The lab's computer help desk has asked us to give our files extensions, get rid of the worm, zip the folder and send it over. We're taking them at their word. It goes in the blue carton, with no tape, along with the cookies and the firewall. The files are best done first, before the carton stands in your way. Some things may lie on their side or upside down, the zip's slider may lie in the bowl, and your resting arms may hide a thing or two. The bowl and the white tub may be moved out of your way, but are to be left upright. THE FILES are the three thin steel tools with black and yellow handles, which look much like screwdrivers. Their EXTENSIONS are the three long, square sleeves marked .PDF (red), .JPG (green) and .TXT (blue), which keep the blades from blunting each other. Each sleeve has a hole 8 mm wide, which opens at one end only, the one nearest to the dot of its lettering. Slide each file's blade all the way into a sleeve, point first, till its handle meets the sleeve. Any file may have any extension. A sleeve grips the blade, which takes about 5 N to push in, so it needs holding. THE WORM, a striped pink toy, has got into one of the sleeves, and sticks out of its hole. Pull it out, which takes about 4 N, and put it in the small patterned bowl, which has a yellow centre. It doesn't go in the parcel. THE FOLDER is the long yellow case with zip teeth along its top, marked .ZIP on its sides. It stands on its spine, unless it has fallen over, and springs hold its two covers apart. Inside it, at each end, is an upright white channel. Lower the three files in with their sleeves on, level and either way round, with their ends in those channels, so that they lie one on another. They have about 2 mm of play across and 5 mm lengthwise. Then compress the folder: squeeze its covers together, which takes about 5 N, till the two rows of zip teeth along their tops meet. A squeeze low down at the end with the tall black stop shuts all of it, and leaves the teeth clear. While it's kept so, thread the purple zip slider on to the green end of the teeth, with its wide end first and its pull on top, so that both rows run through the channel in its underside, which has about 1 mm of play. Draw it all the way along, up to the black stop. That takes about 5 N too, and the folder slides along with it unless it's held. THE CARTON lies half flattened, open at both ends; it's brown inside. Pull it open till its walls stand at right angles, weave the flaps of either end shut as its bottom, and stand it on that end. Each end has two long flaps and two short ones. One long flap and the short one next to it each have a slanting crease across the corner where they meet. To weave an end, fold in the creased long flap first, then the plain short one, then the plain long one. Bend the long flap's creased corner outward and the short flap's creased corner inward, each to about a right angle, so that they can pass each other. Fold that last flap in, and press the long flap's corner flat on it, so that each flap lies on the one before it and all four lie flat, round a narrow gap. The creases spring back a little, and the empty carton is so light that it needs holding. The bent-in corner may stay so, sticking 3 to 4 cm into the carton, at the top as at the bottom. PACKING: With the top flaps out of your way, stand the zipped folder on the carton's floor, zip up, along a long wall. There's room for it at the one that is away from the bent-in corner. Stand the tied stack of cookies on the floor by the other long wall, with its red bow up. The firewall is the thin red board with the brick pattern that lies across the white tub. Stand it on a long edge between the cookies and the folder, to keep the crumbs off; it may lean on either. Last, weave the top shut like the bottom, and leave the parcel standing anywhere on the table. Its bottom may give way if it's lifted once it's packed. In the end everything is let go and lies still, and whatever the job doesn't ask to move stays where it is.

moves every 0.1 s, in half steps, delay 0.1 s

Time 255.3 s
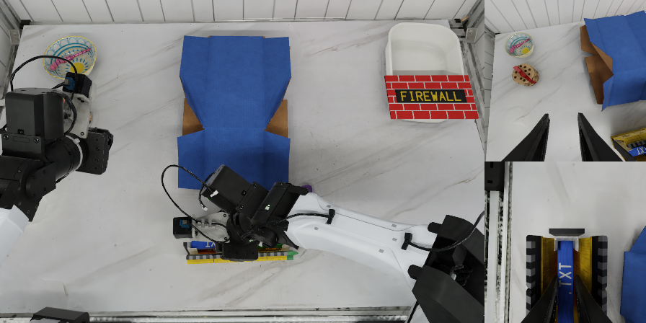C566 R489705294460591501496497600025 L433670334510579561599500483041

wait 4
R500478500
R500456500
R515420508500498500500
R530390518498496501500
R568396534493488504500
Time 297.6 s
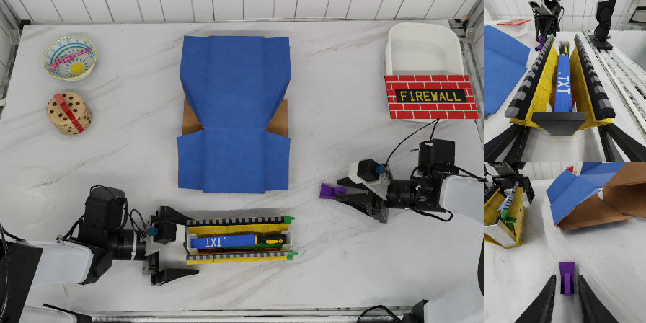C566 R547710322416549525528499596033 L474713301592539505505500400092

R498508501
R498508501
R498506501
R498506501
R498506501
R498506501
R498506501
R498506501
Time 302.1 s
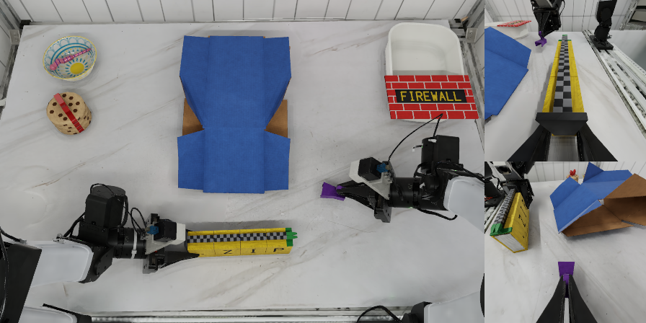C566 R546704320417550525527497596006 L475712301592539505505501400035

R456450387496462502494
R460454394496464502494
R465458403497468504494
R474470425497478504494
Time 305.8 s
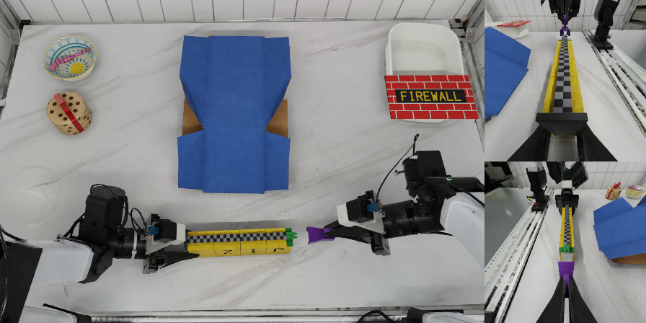C566 R537693296413549499497498600007 L475712301592539505505501400035

R481498503
R484502504
R488504504
R496504505
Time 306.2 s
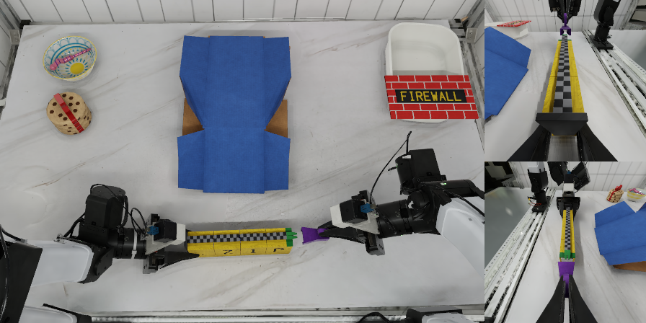C566 R534692296413549498496497600007 L475712301592539505505501400035

R498504505
R500506504
R499506503
R499506503
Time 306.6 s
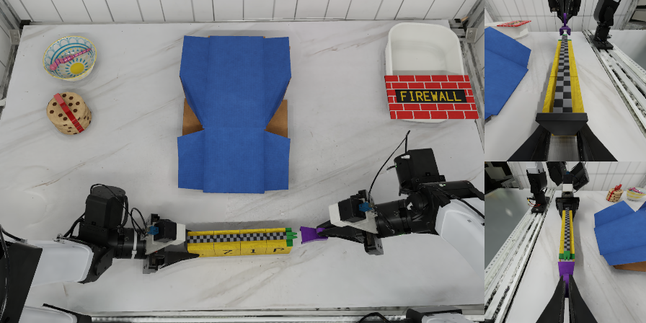C566 R534692296413549498497498600007 L475712301592539505505501400035

R499506503
R501504502
R500504500
R501504502
R499504503
R499504503
R499504503
R499504503
R499504503
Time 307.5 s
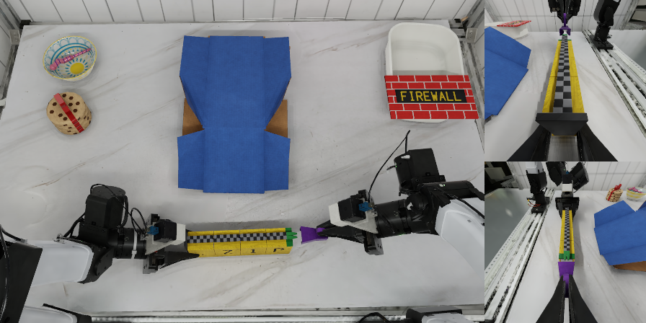C566 R533692296413549498497498600007 L475712301592539505505501400035

R499506503
R499510503499502498494
R498510501
R500508500
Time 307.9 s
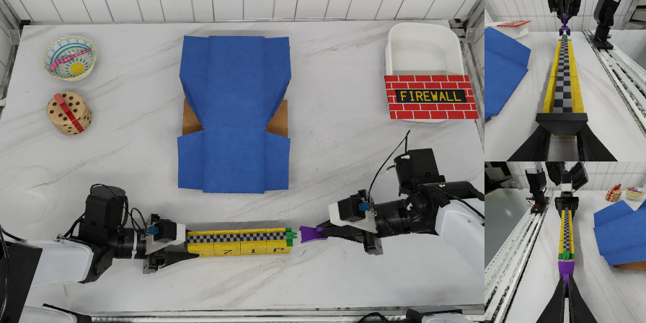C566 R533692296413549499497498600007 L475712301592539505505501400035

R501506502
R501506502
R501506502
R501506502
R501506502
R501506502
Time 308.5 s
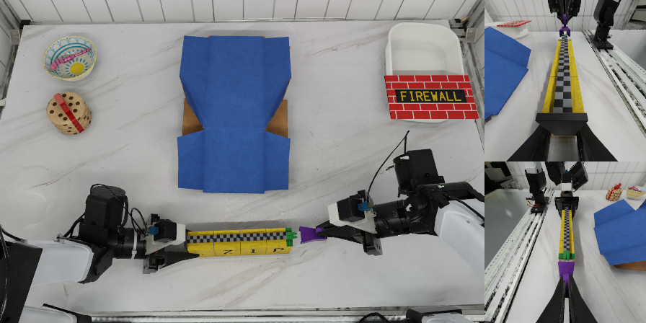C566 R533692296413549499498499600007 L475712301592539505505501400035

R501504502
hold
hold
hold
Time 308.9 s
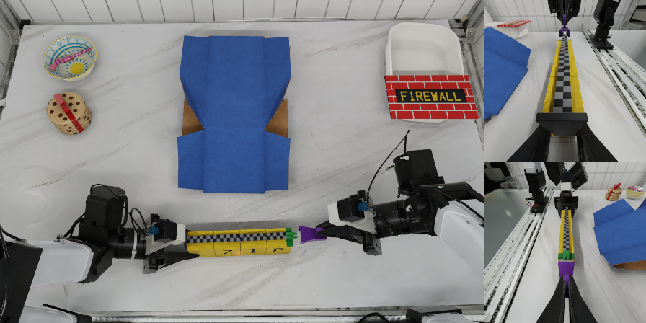C566 R533693296413549499498499600007 L475712301592539505505501400035

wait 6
R497502499
R493502499
R487502498
R487500500
R486500503
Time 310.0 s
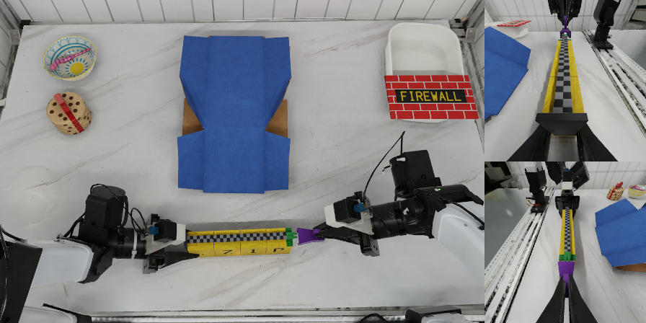C566 R532693295413550498497499600007 L475712301592539505505501400035

R487498505
R485500506
R483498507
R480498506
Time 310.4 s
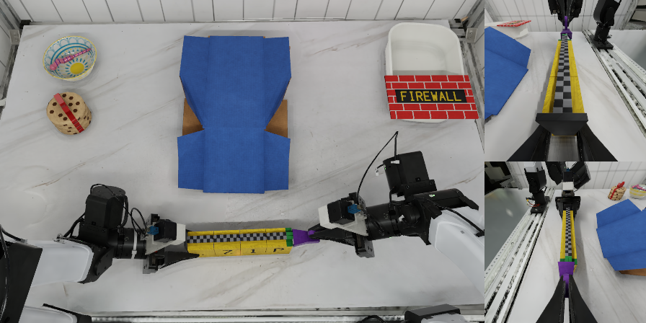C566 R530693295414550498498500600007 L475712301592539505505501400035

R474498507
R462496504507496505494
R450494504507494510494 L504498500
R436490502511490512494 L506498499502502499490
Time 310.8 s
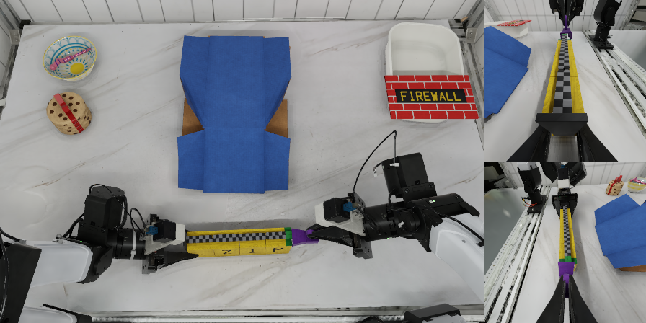C566 R529693295415553500502502600006 L474712301592539505505500400035

R500500500500500500494 L500500500500500500490
R500500500
R495500503
hold
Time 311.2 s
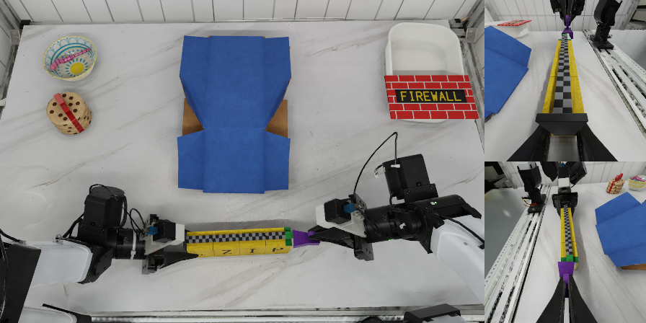C566 R529693294416554500502503600006 L474712301592539505505500400035

hold
hold
hold
hold
hold
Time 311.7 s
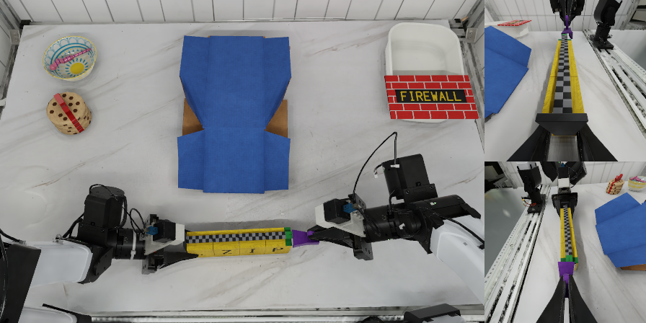C566 R529693295416554501502502600006 L474712301592539505505500400035

hold
hold
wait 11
R509498504502496504494
R515496508506492506494
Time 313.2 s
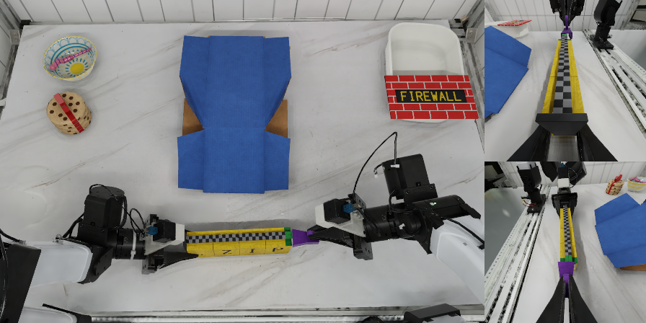C566 R529693295415553501502502600006 L474712301592539505505500400035

R523494508506490508494
R527494508507492505494
R521492505507492505494
R507488501507494505494
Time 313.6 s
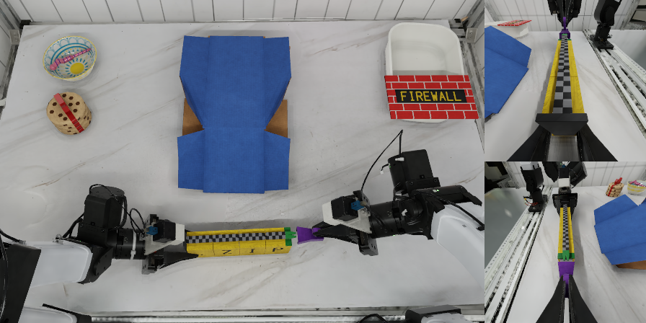C566 R532694296414551499499500600006 L474712301592539505505500400035

R497484499506496506494
R491482500503498505494
R488482502503498505494
R483482502503498505494
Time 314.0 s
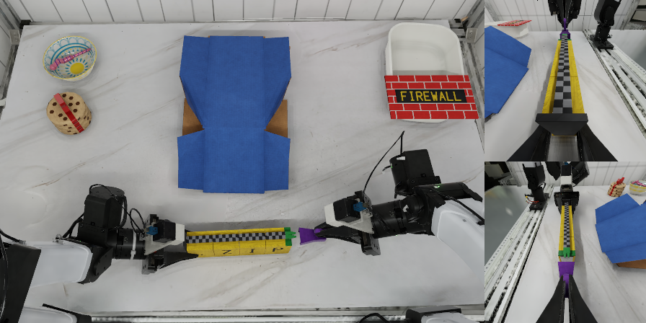C566 R533695296414552498497500600007 L474712301592539505505500400035

R483484502503500505494
R486484503503500505494
R490486503
R490488503503500505494
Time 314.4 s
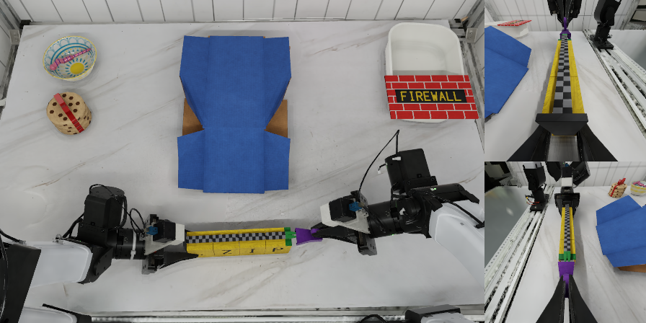C566 R531694296414552497497500600007 L474712301592539505505500400035

R490488503506500506494
R490488503506498506494
R490488503507498505494
R490486503507496505494
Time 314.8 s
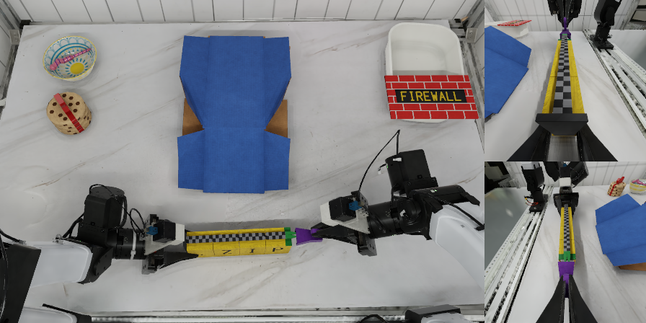C566 R531694296414552498499501600006 L474712301592539505505500400035

R490488503507496505494
R490486503507496505494
R490488503507496505494
R490488503507496505494
R490486503507496505494
R490488503507496505494
R490486503507496505494
R490486503507496505494
R490486503507496505494
R490488503507496505494
R497486504507496505494
R504486503506496506494
R508486503506496506494
R506486503504498507494
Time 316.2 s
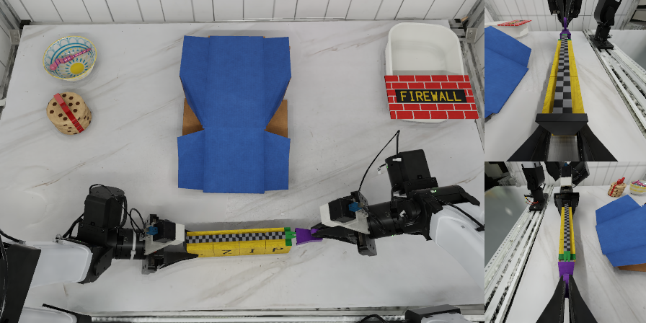C566 R531694296415552498497499600006 L474712301592539505505500400035

R505484504501498506494
R505484504
R503486505
R503486505498502505494
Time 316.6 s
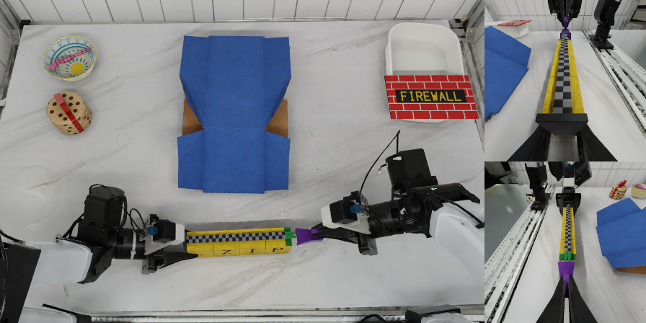C566 R532694296414552497495497600006 L474712301592539505505500400035

R503486505498502505494
R503486505498502505494
R503488505498502505494
R503488505498502505494
R503488505498502505494
R503488505498502505494
R503488505498502505494
R502488504
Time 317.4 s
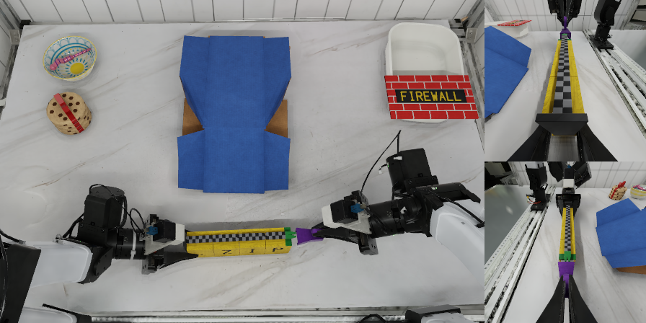C566 R532694296414551497495497600006 L474712301592539505505500400035

R501490502
R500494500
R502498499
hold
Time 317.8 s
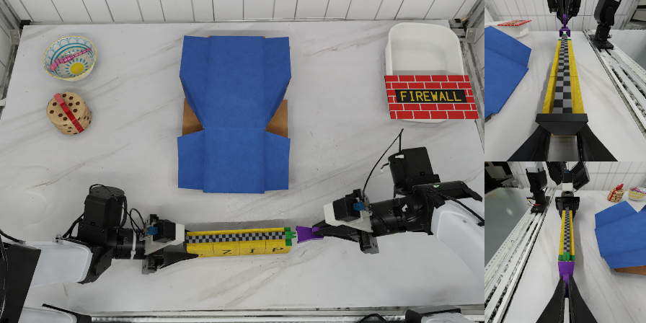C566 R532693296413550497496498600006 L474712301592539505505500400035

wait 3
R498498501
R496500500
R494500501
R491500500
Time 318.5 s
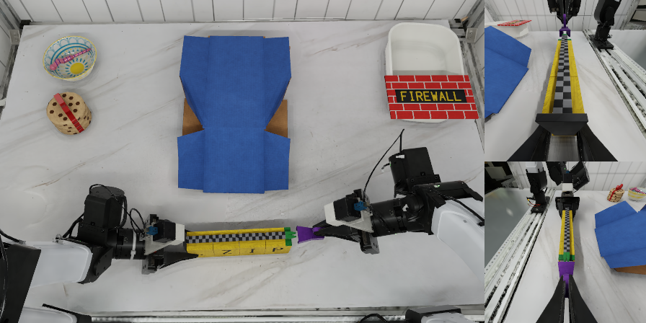C566 R532692296413549498496498600006 L474712301592539505505501400035

R491500500500502500494
R490500498
R489500497
R490502494
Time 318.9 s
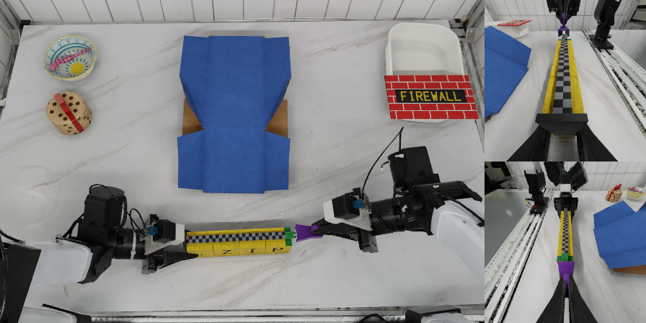C566 R531692297413549498497498600006 L474712301592539505505501400035

R489504492
R489506492
R489506492
R492506493
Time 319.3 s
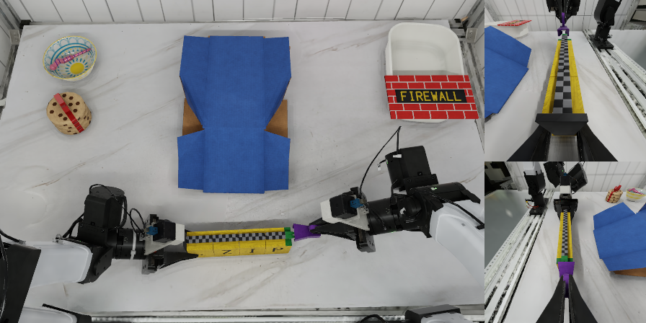C566 R530692297413549498497498600006 L474712301592539505505501400035

R492506493
R490506494
R489508492
R487510493
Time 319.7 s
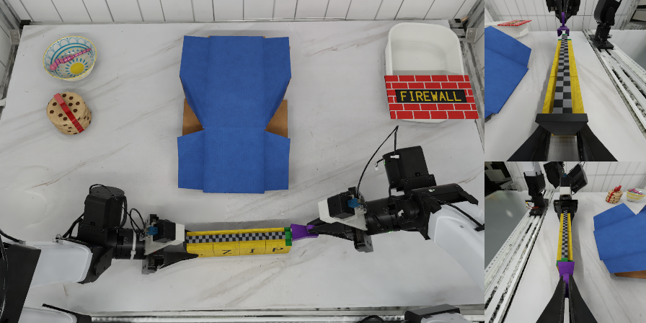C566 R529692297413549498497499600006 L474712301592539505505501400035

R488510495
R488508495
R489506497
R486508496
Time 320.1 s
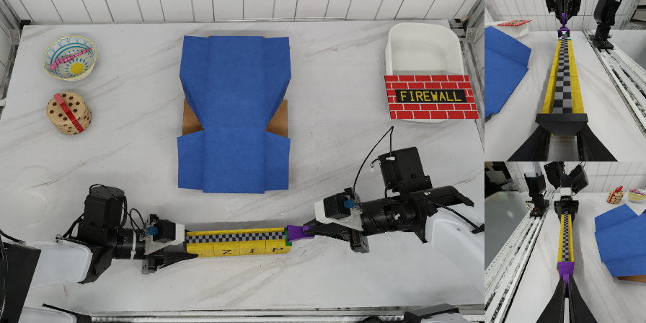C566 R527692297412548498497499600006 L474712301592539505505501400035

R486508496
R487510498
R491510500502502495494
R496510500502502495494
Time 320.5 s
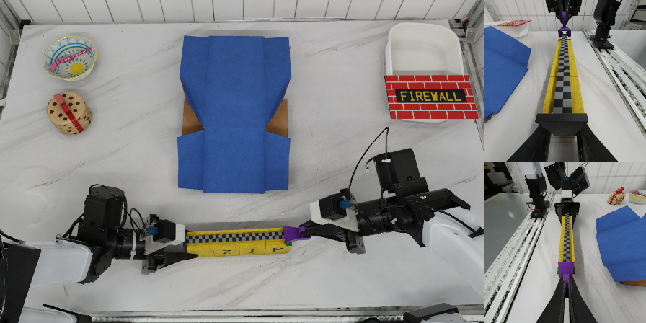C566 R526691296412548497496500600006 L474712301592539505505501400035

R496510500504502495494
R496510500506500494494
R496510500507500496494
R496510500507500496494
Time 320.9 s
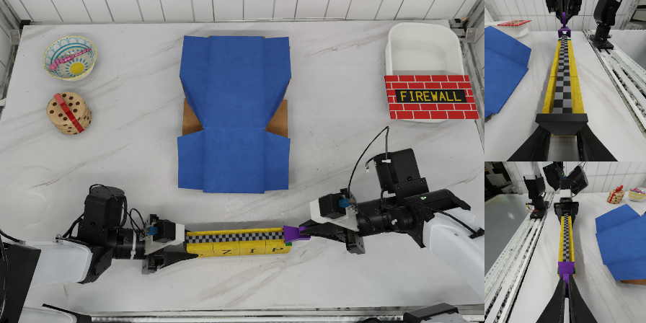C566 R526691296412548497498501600006 L474712301592539505505501400035

R496510500507500496494
R496510500507500496494
R496510500507500496494
R496510500507500496494
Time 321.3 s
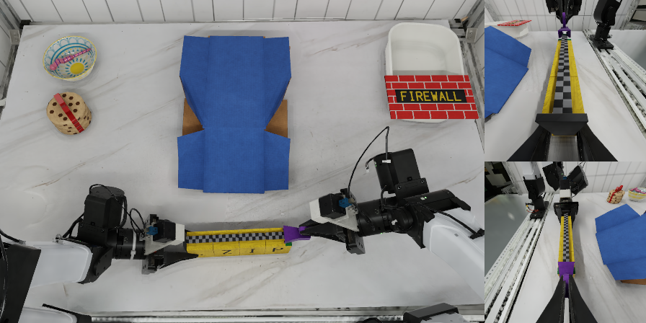C566 R526691296412548497498501600006 L474712301592539505505501400035

R495510498507498496494
R496510500507498496494
R496510500507498496494
R496510500507498496494
R495510498507498496494
R502510499507498496494
R507508501507498496494
R512508501507500496494
R513510500504500495494
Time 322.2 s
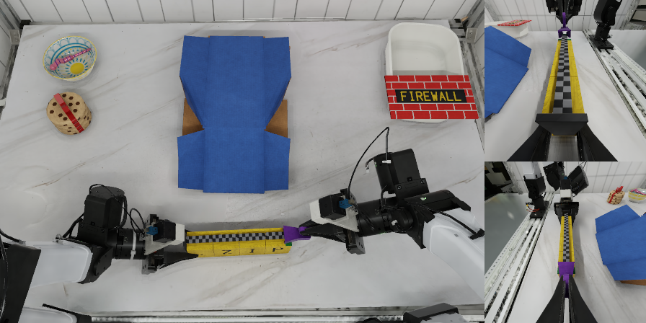C566 R526691296412548498497500600006 L474712301592539505505500400035

R515514499
R512512498
R509510500
R506508499
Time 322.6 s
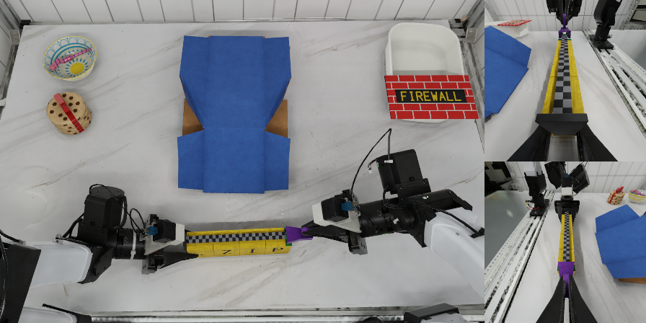C566 R527692296412548498496498600006 L474712301592539505505501400035

R504508500
R504508500
R505508502
R505508502
R505508502
R505506502
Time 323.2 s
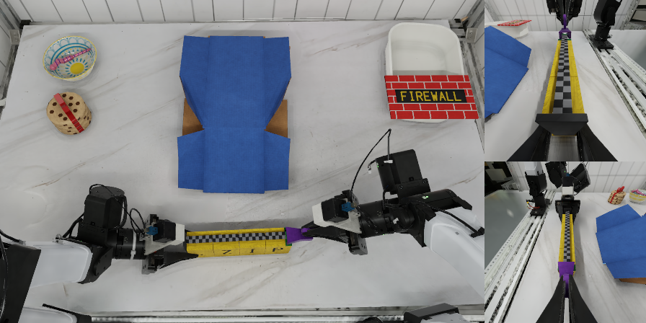C566 R527692296413548497496498600006 L474712301592539505505501400035

R505506502
R504506500
R504506500
R504506500
R504506500
R504506500
R504506500
R504506498
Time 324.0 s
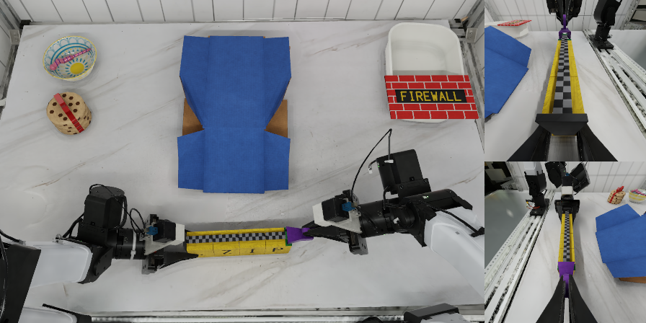C566 R527693296413548498496498600006 L474712301592539505505501400035

R502506499
R502504499
R502504499
R502504499
R502504499
R502504499
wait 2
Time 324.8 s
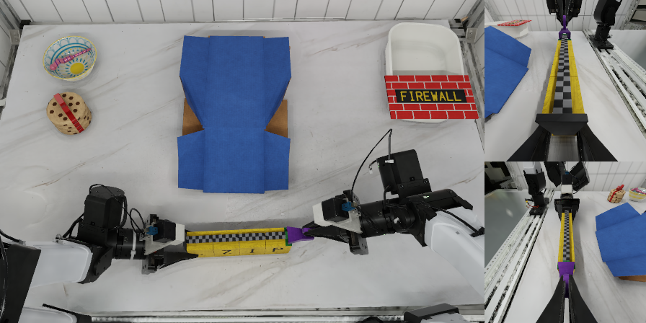C566 R527693296413549498497498600006 L474712301592539505505501400035

R497504499
R496504500
R491504500
R489504501
R488506502
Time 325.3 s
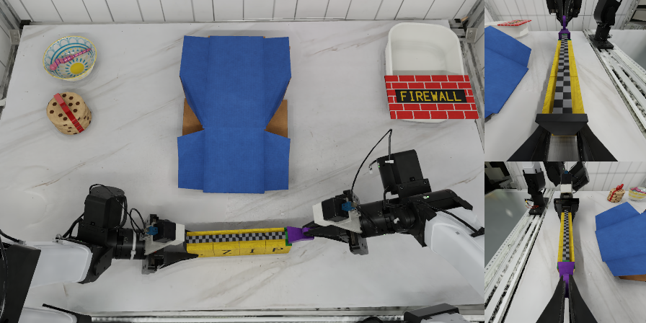C566 R527693296413549498497498600006 L474712301592539505505501400035

R487506500
R486506499
R486506499
R485506497
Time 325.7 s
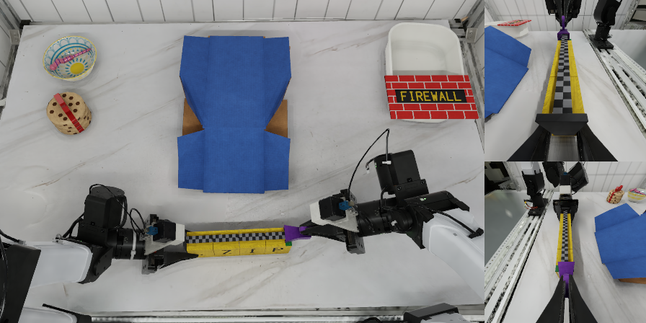C566 R526693297413549499497498600006 L474712301592539505505501400035

R485506497
R485506497
R486506499
R486506499
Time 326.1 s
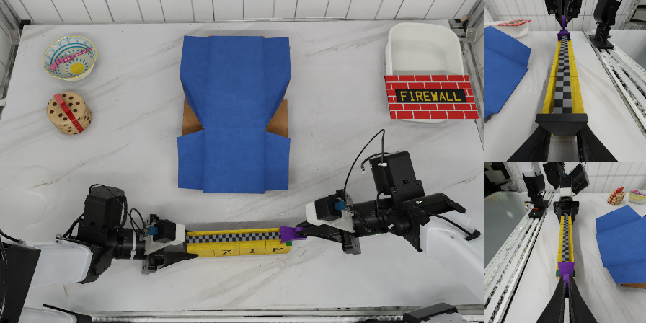C566 R524693296412548498497499600006 L474712301592539505505501400035

R484506499
R484506499
R485508501
R489508501
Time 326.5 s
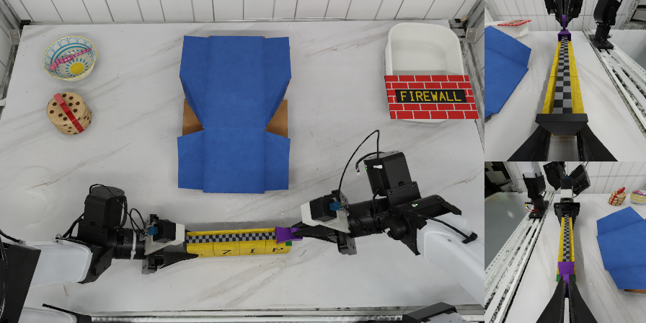C566 R522692296412548497496499600006 L474712301592539505505501400035

R494508501
R496508502
R496508502
R496508502
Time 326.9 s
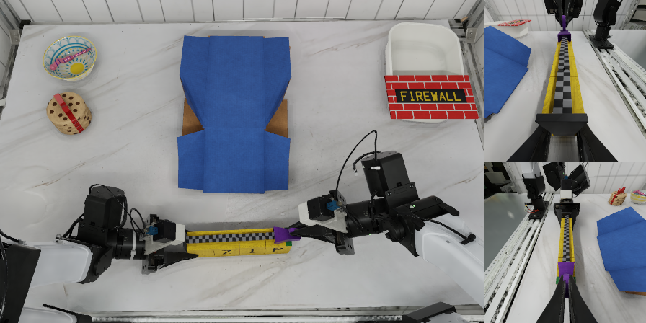C566 R521692296412548497497499600006 L474712301592539505505501400035

R496508502
R496508502
R496508502
R499508503
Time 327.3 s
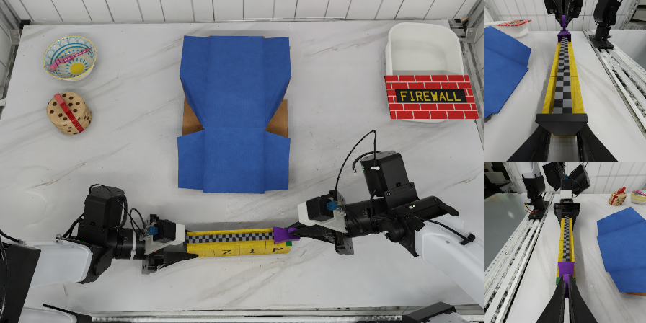C566 R521692296412548497497499600006 L474712301592539505505501400035

R501508502
R501508502
R501506502
R501506502
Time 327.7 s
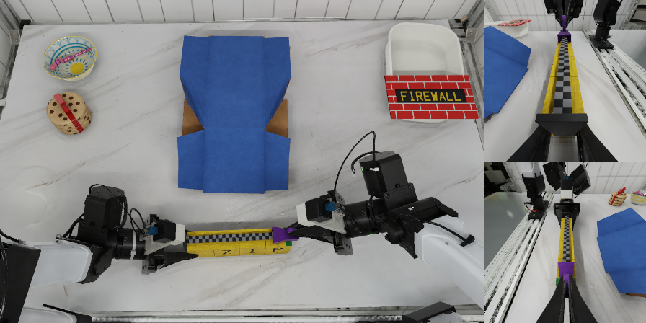C566 R520692296412548498496498600006 L474712301592539505505501400035

R503506501
R503506501
R503506501
R474496498503498501494 L503500501502500499490
R445486495505496504494 L507500501504502498490
R433480493504494507494 L510498502
R427480498502498508494 L509498500
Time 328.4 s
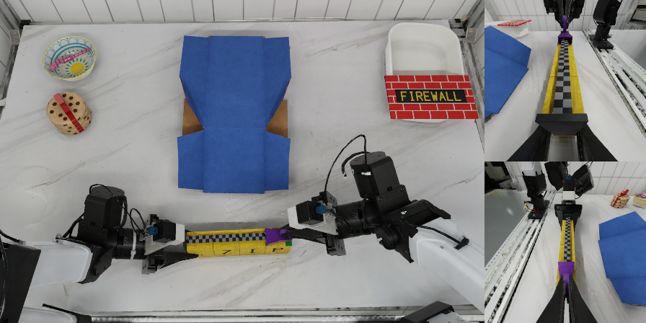C566 R516693295413549497494495600006 L474712301592539505505501400035

R423480500498500510494 L507500501
R416478504498502510494 L505500502
R412476506498502510494 L505500502
R410476505498502510494 L504498503
